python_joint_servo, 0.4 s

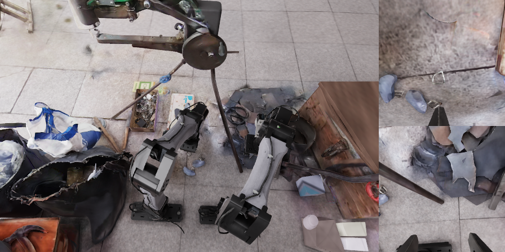R joints -27 73 73 -79 -4 -21, 219 -225 196, 20 0 -98, -9 -100 -1, 57. L joints -25 96 67 -60 1 -105, 269 17 72, 0 0 -100, 99 -17 0, 0. Camera -96 10 965, 46 1 -89, 5 -100 1
right.servo_j([-0.471, 1.280, 1.272, -1.371, -0.073, -0.363])
right.gripper.move(0.057)
left.servo_j([-0.430, 1.680, 1.166, -1.044, 0.016, -1.828])
left.gripper.move(0.000)

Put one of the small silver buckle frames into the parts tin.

left.servo_j([-0.427, 1.686, 1.163, -1.045, 0.013, -1.826])
